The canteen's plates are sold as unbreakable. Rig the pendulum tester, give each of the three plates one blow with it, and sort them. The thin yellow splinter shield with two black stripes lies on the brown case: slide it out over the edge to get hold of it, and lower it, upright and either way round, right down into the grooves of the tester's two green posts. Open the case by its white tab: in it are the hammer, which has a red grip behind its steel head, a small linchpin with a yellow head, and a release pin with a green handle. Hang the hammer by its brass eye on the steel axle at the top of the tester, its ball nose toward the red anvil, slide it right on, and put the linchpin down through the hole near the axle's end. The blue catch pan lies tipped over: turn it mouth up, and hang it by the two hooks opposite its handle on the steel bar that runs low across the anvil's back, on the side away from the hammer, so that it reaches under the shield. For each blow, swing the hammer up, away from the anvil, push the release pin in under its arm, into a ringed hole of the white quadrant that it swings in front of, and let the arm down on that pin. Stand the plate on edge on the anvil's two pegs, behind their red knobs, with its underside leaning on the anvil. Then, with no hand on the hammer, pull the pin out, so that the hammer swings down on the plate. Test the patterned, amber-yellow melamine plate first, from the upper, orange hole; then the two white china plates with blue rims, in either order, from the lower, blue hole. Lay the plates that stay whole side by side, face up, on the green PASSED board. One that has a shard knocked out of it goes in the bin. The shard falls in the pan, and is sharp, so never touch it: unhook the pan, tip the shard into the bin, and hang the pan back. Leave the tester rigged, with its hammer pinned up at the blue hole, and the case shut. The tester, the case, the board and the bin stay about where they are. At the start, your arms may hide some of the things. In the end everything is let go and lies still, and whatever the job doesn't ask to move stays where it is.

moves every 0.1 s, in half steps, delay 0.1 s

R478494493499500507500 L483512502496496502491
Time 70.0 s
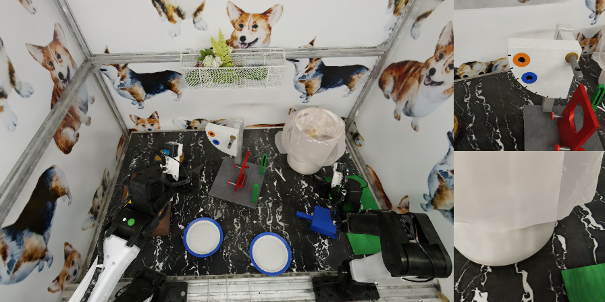C551 R600702378505540592599507492092 L472643356537529588593493464093

R460486487498500514500 L465526502492490502491
R436478477499498525491 L444542504487486505479
R425474469500500530491 L433554501482484505483
R427484464495504534495 L434558498482484505490
R430492460491506534490 L435560496482486505475
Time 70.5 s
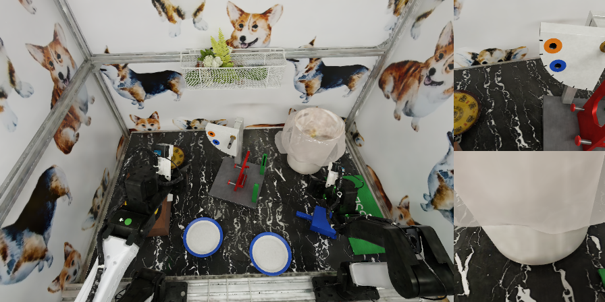C551 R587695375495538592598519498084 L461649357525536590597492476068

R436496459491508534490 L435560493480486506475
R439496457491508534494 L434558494480486506486
R442496458491510534495 L435558496479486504483
R444494462491510534495 L435562496479488504483
R445494463490510532500 L436564497479488504491
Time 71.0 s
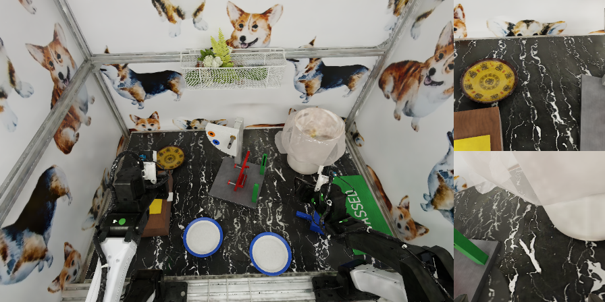C551 R570692367484538591592539500070 L446659357511546588599493491027

R445490468492508531495 L437566497479488504483
R442482471494508532495 L437566497479488502483
R441474477495508534500 L435562496480488501491
R435468480496508536490 L434560494480488501489
R430462482498508535490 L434556494483490502489
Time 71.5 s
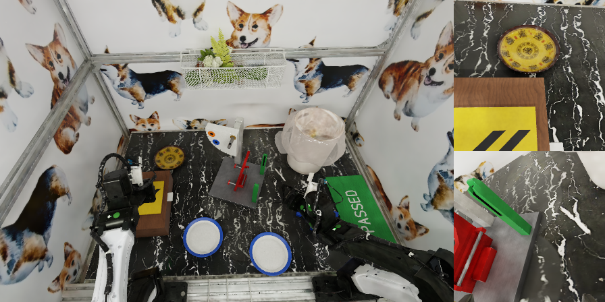C551 R556691360474540588583556499061 L430672357499559581600494506002

R427464481498508535494 L436556495483490502500
R426472484494508532494 L436556495483490502500
R426476484492508531495 L437552497485490501500
R424476488492508531500 L436548499488490502500
R449480493497508524500 L458532502493496504500
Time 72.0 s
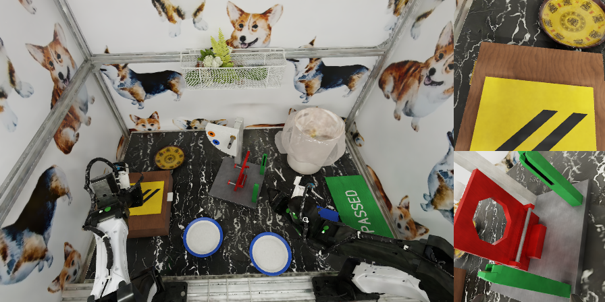C551 R539688354464539585571570498051 L416683355490569572598495518000

R447484494496508522490 L458528502495496503500
R440484493496508522490 L454528502495496503500
R418480491493504526495 L439538500492490502500
R437476497499506523500 L458528502494494501500
R438478498499506523500 L468516503497498504500
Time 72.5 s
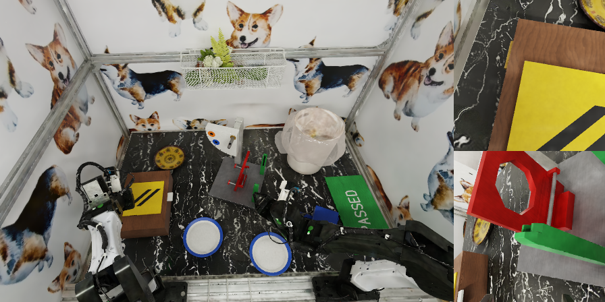C551 R525688351459540582564577494041 L407691354486575565597497525000

R433484497496506522500 L471508504500498504500
R415488492494504523500 L463512503497496504500
R435484496497504520500 L472510503
R437486497497506520500 L482500505
R431490497495506521500 L488490506505500504500
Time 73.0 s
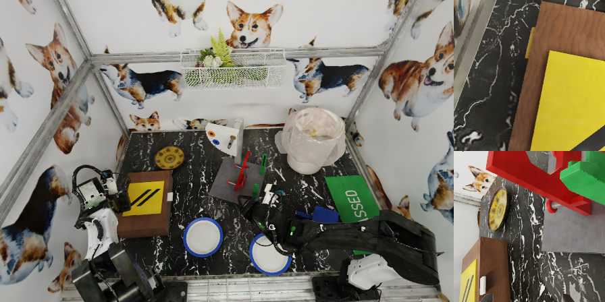C551 R513689348455540579556582490041 L403695353485577562596497527000

R416494494495504521500 L488488508505500504500
R409498493493502522500 L488488506505500504500
R411498494493504522500 L489490506
R427494498497504520500 L491490505
R426494496497504520500 L491490505
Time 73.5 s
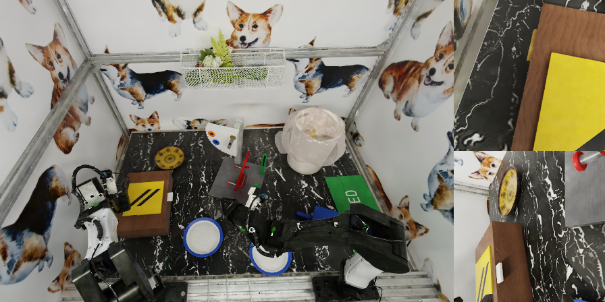C551 R496691346449540576548587486041 L403694354484576563596498527000

R423496495495504521500 L491490505
R431494497496504518500 L491490505
R426496496496504518500 L491490505
R423498495494504519500 L491490505
R432498495496504518500 L494490505
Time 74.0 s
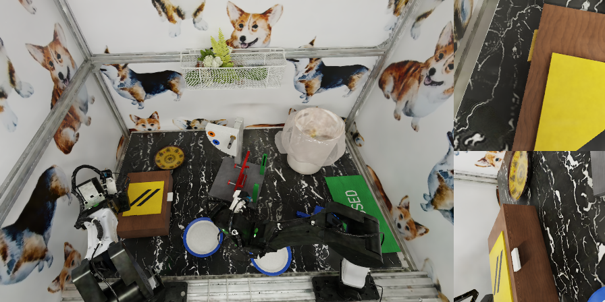C551 R482692345445539574540590483041 L402694354484576563596498527000

R428502492496504518500 L497490506
R427502490496504518500 L497492506
R436500495498504517500 L497494504
R442500492498504517500 L497494504
R452500494497504515500 L497496504
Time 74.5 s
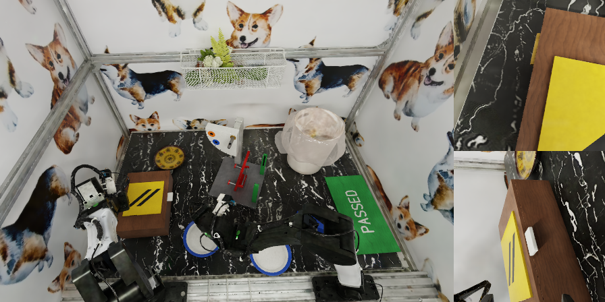C551 R469694343441536572532593479041 L402694354483576563596499527000

R448498495498504514500 L497496504
R453498493498504513500 L497494504
R468500494500504509500 L499496503
R475500495499504507500 L499496503
R478502498501504506500 L499496503
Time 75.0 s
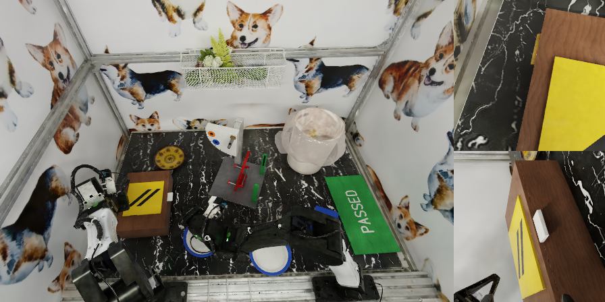C551 R461694342439534571526594477041 L402694354483575563596499527000

R476502497501504506500 L499496503
R475502495501504506500 L499496503
R475502495501504506500 L499496503
R475500495499504507500 L499496503
R480500497501504506500
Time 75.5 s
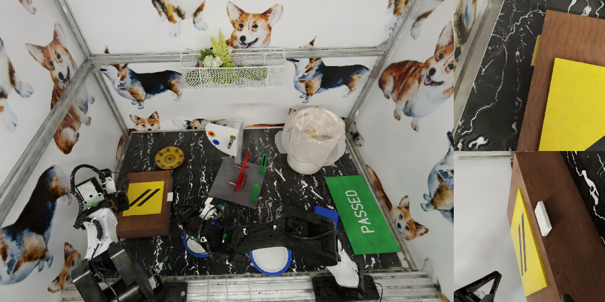C551 R458695342438533571523595476041 L401693354483575564596499527000

R487500498
R492502497
R493502499
R493502499
R493502499
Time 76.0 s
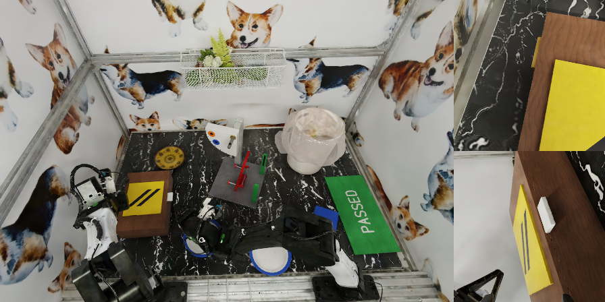C551 R457694342438532571521595476041 L401693354483575564596499527000

R495502498
hold
hold
hold
hold
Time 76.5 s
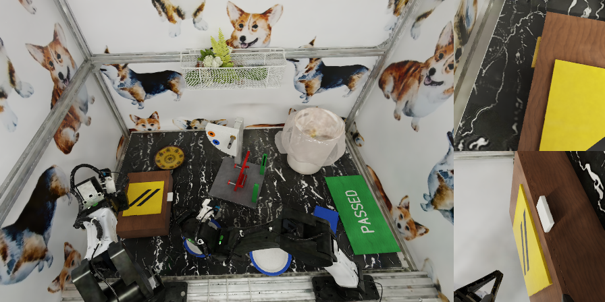C551 R456695341438531572521595477041 L401693354483575564596499527000

hold
hold
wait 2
L498514505
L496526509
L495538512
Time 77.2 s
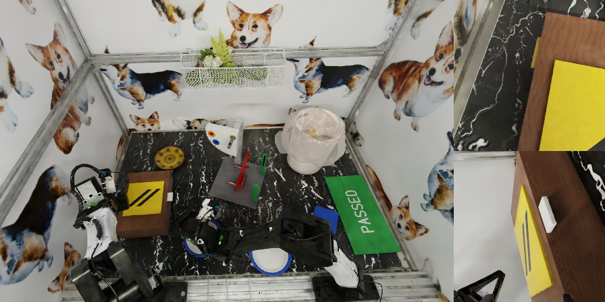C551 R456695342438531572520595477041 L401694355483575564596499527000

L498544510
L503538505
L504534503
L502530504
L504532503
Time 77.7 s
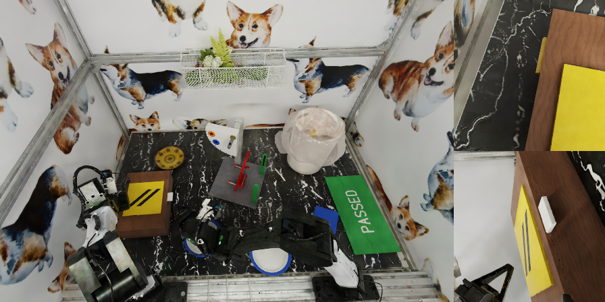C551 R456695342438531572520595477041 L399699357482574564596499527000

L507534501
L506530499
L506528499
L506528499
L507528496
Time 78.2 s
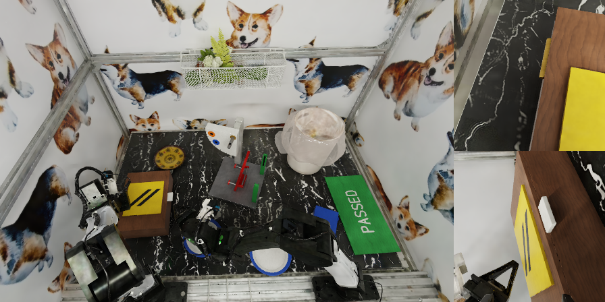C551 R456695342438531572520595477041 L398702359482574565596500527000

L509524495
L510520493
L510518493
L512520492
L512520492
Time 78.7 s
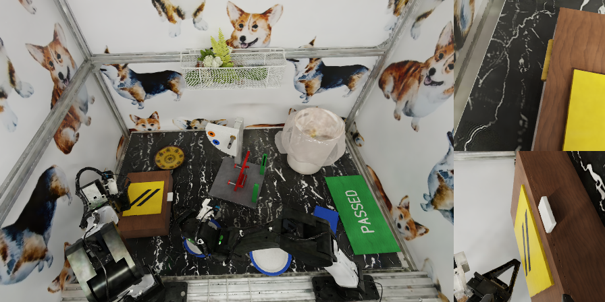C551 R456695342438531572520595477041 L398702359482574565596500527000

L513520491
L512520489
L512520489
L512520489
L512520489
L512520489
L510516493
L506512495
L505510493
L504512491
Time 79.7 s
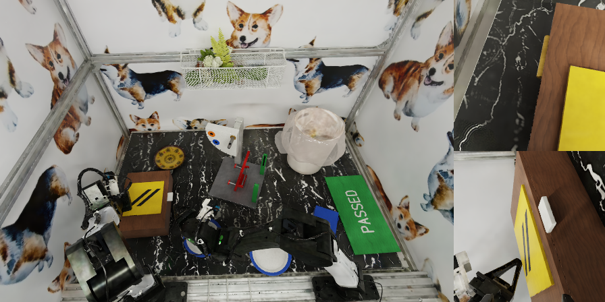C551 R456695342438531572520595477041 L399703359482574565596499527000

L504512491
L504510491
L504512491
L504512491
L504512491
L504512491
L504512491
L512508492
L517506493
L528506492
L535506493
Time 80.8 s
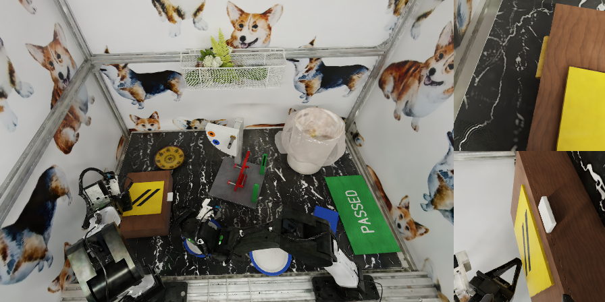C551 R456695342438531572520595477041 L400703359481573565596501527000

L539506493495498496500
L539506493495498496500
L539506493495498496500
L538506491495498496500
L537506492495498496500
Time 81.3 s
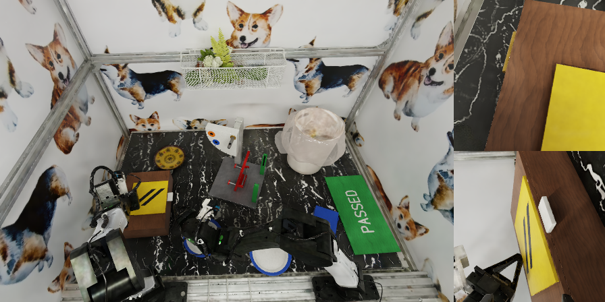C551 R456695342438531573520595477041 L407703360481574565596501527000

L537506492497498495500
L525506492495498496500
L525506492495498496500
L523506492495498496500
L527506491
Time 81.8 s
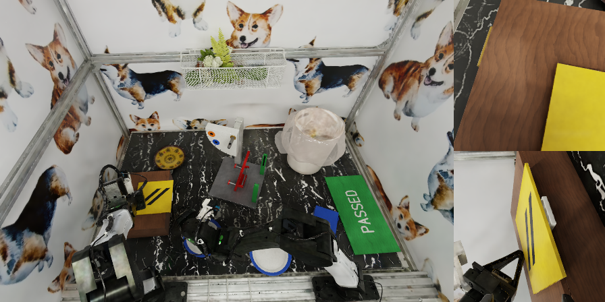C551 R456695342438531572520595477041 L412703360481574565596501528000

L521506489
L520508490
L520508492
L525506492
L523506492
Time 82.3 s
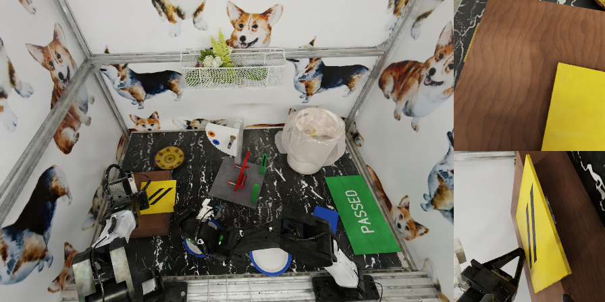C551 R456695342438531573520595477041 L415703360480573565596501529000

L516506492
L511508490495502496500
L508506489
L509506491
L509506491
L509506491
L509506491
L509506491
L507506492
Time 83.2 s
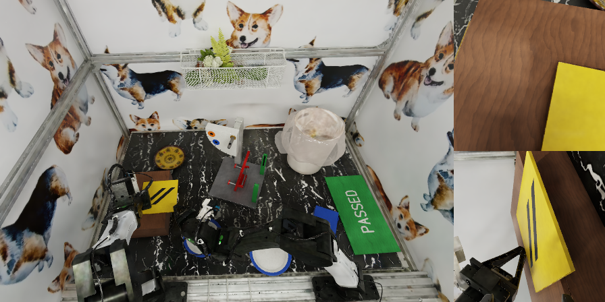C551 R456695342438531573520595477041 L416703360480574565596500529000

L507506492
L506506495
L504506495
L504506495
L504506495
L504506495
L504506495
L504506495
L504506495
L504506495
L504506495
L504506495
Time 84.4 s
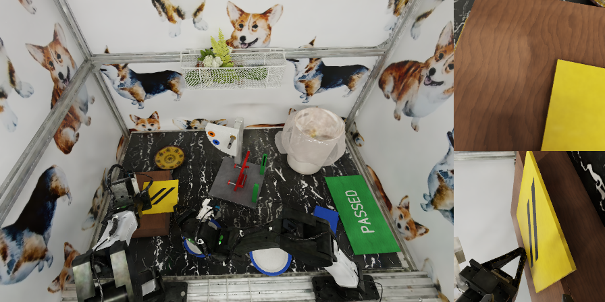C551 R456695342438531572520595477041 L416703360481574564596500528000

L503506496
L503506496
L503506496
R498510501505500504500 L498502496
R496520502509500509500 L491498496
R496532502515498512500 L494484497
R501542502520500512500 L494472497
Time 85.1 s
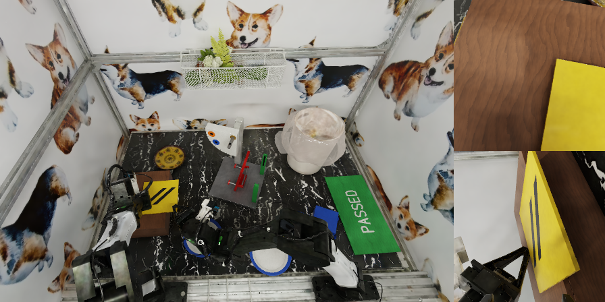C551 R455696342437526573516596479041 L417703359483575565596498527000

R504540503523500513500 L493458499
R502530504524500517500 L489446506
R496514509522500516500 L485434515506498508500
R491504514519500515500 L482426521512498510500
R486494521514500509500 L486426525518502509500
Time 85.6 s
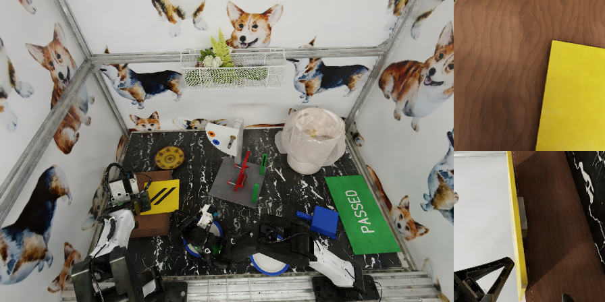C551 R454707343435515574510599489041 L418701356487580559596496526000

R481482528509502509500 L493430526524508508500
R479480533507502505500 L505426527532518506500
R480488535506500503500 L515418528540524504500
R484502538 L524416528546530501500
R485514537 L532418526547536500500
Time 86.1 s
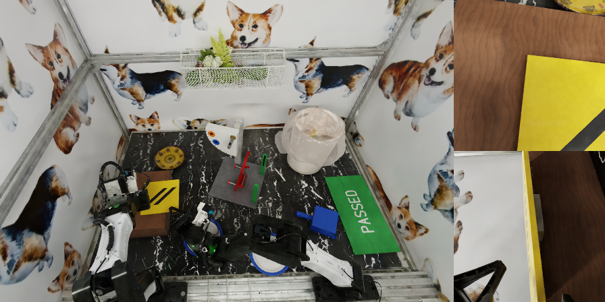C551 R449703347435508576504600493041 L423693356497573568598490515000

R484514531502498495500 L533416528550538501500
R483514527501498493500 L534410530551540503500
R485514523501496493500 L536406531553540502500
R490516521500496491500 L537404528554540504500
R494518519500498491500 L539406523554540504500
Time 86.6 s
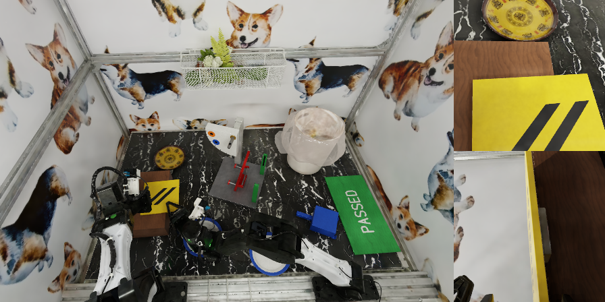C551 R445703351435507576503600493041 L431685356519558579598481491000

R495518516500498491500 L538406521554540504500
R496516513501498493500 L539404518556540503500
R501516511501498493500 L537404515556540503500
R503514510501498493500 L537404510555540505500
R503512510501498493500 L536402508555540505500
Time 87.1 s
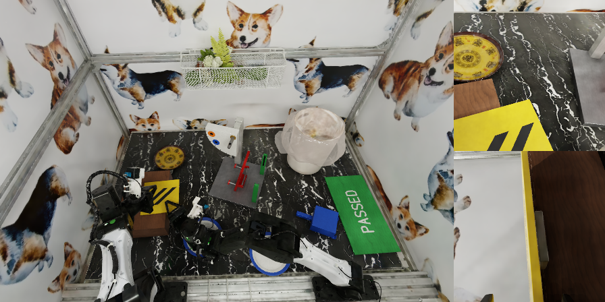C551 R444704352435508576504600493041 L440676356542538582591478464000

R503512510501498493500 L537404506554540508500
R503512510502498495500 L534410505549536508500
R503510510502498495500 L523426506543528509500
R503510510502498495500 L516434505539524509500
R503510510 L514440506534520509500
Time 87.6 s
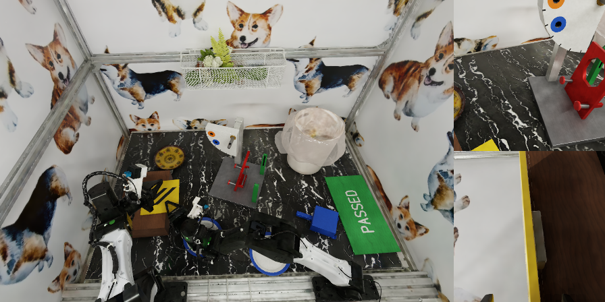C551 R444704352435508576504600493041 L447667355560522577580484443000

R503510510 L512444505532518510500
R503510510 L510446506531514511500
R503510510 L506448508530512509500
R503508505 L506450508528512510500
R501504502 L505450506528512510500
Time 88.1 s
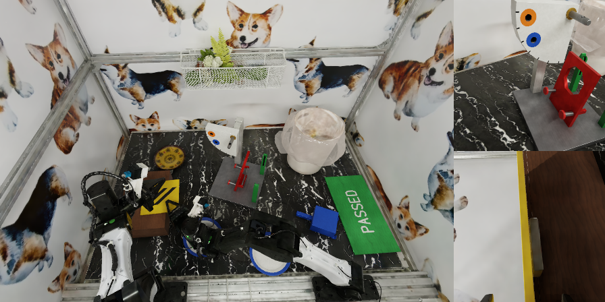C551 R445705353435509576506600493041 L450663354567515573574488434000

L505452506527512509500
L502454508525508509500
L498458510523504510500
L497462511519500510500
L495464512519500510500
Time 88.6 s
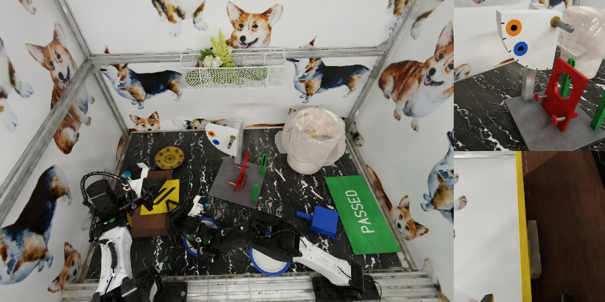C551 R445705353435509575506600493041 L451662353571512569570490430000

L495464512519498510500
L493464513519498510500
L493464513519498510500
L493466513516498510500
L493466513516498510500
L493466513516498510500
L493466513516498510500
L493466513516498510500
L493468513516498510500
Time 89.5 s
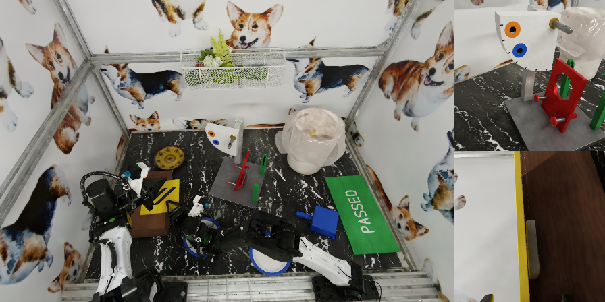C551 R445706353435509575507600493041 L451660354571511569570492429000

L496476509514498509500
L497486506509498504500
L497494504506498503500
L497494504
L497498504
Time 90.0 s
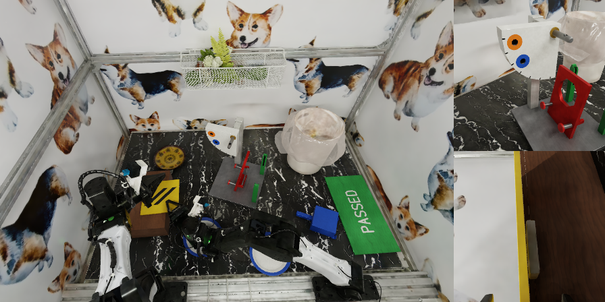C551 R445706353435509575507600493041 L451657354571509570570498429000

L497498504
L497500504
hold
hold
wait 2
R499498498500500500478
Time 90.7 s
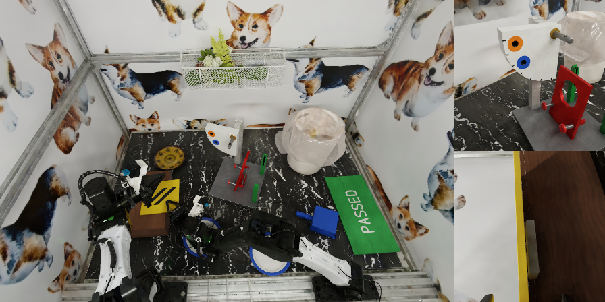C551 R445706353435509575507600493041 L451657355571509570570499429000

R499496498500500500478
R500492500500500500468
R501490502500500500480
R500490500500500500493
R500502500499500494500
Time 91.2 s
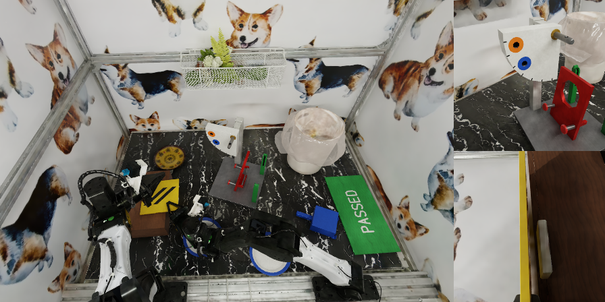C551 R445704353435507576504600494005 L451657355571509570571500429000

R500500500499500494500
R500498500497500495500
R500498500499500494496
R500498500499500494496
R500498500497500495496
R499498498497500495496
R500492500499500494496
R500488500499500494496
R500484500499500494496
R502480499497500495496
R502482499
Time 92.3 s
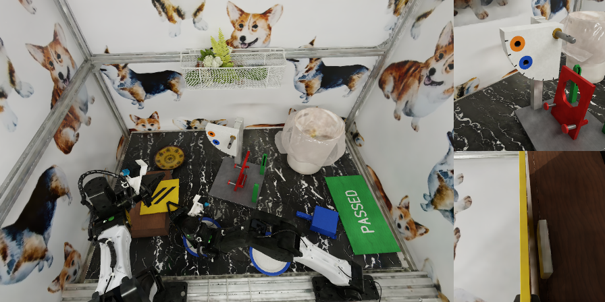C551 R444703353435508575505600494005 L450657355570509571571499429000

R502484499
R500484500
R500486500
R500486500
R500488500
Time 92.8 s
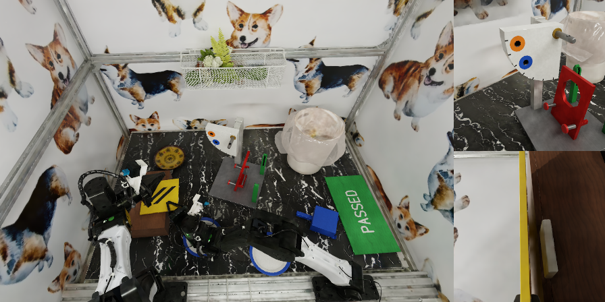C551 R445703353435509575507600493005 L450657355570509571571499429000

R500488500
R500488500
R500488500
R501488502
R500488500
R500490500
R500490500
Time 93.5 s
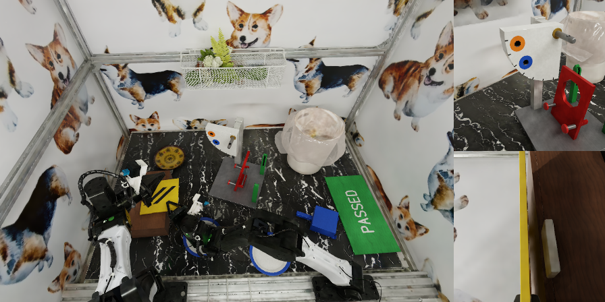C551 R445702353435510575508599493005 L450657355570509571571499429000

R500492500
R500492500
R500492500
R500492500
R500492500
R500492500
R500492500
R500492500
R500492500
R498474501
R498456501
R510430497505496497496
R522404495508492494496
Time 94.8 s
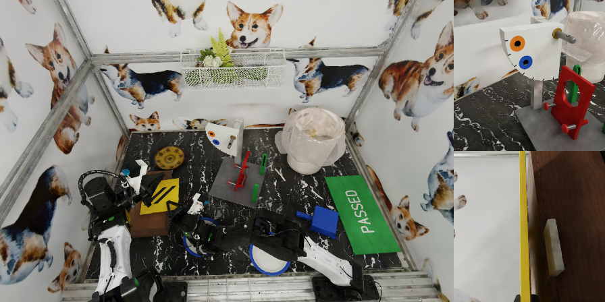C551 R445701352435513575511599492005 L450657355570509571571499429000

R542382490515486490496
R554370488520482487496
R568378487525480483496
R570392484526480477496
R574412477528478472496
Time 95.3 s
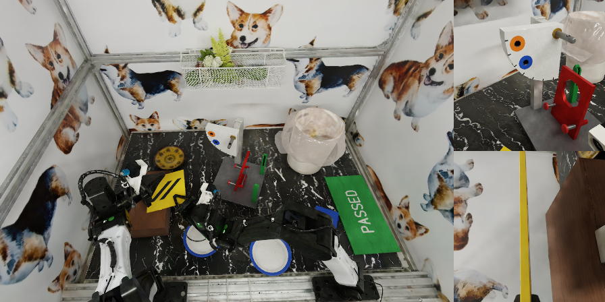C551 R458681349429516569523597501005 L450657355570509571571499429000

R577424476529478469496
R576434476529480469496
R571442481529484469496
R556452487525486474496
R557460488525488471496
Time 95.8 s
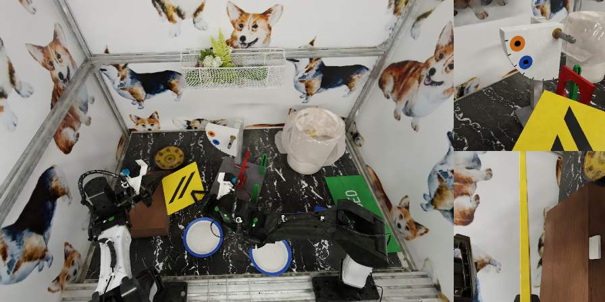C551 R475668344426521563540590517005 L450657355570509571571499429000

R563462492528490467496
R555468494525492471496
R557460497526494468496
R559458501529496465496
R547472503523498470496
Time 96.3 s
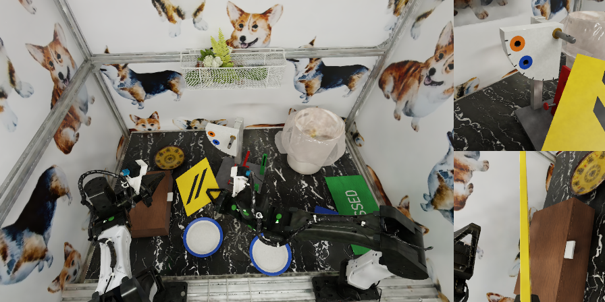C551 R488661342427527563555578530005 L450657355570509571571499429000

R553470506524500467496
R561470509525502462496
R547476512522502468496
R554460517525504469496
R559452519525506467496
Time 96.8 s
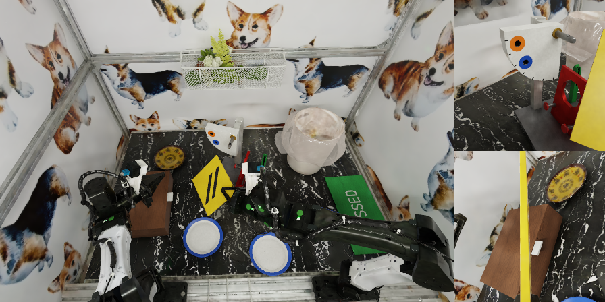C551 R500658341432535564569561539005 L450657355570509571571499429000

R570442522527510461496
R577426523529510460496
R580426524526512459496
R581436526524514456496
R582448527518518452496
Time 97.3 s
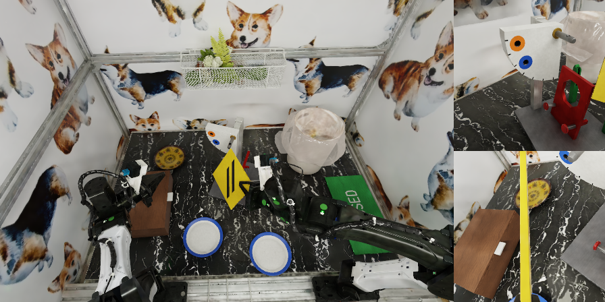C551 R514650343444543571582538542005 L450657355570509571571499429000

R582456527515520451496
R580458533510524454496
R578462534506528456496
R566470545502536461496
R554484553497542463496
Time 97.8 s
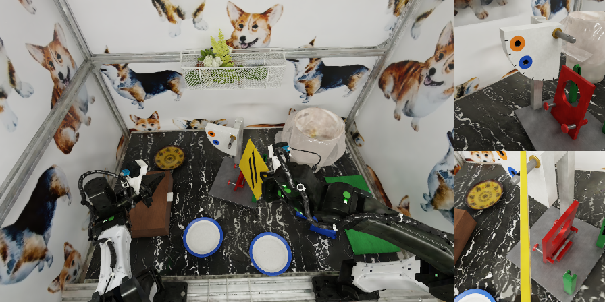C551 R529642346465552578593514533005 L450657355570509571571499429000

R539502563493548470496
R530512570492554477496
R518516569494554485496
R509516570498554492496
R504520568503552496496
